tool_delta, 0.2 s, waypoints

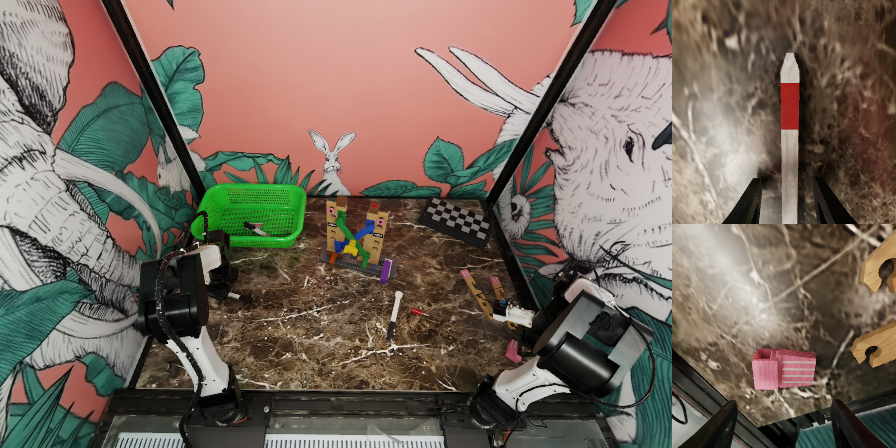R 515 820 272, -8 99 -12, 58 15 80, 67. L -348 864 442, -22 97 6, 27 0 96, 37. Camera 879, 1 77 64, 100 -1 0

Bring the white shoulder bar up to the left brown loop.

R500500500500500500501 L500500500500500500501
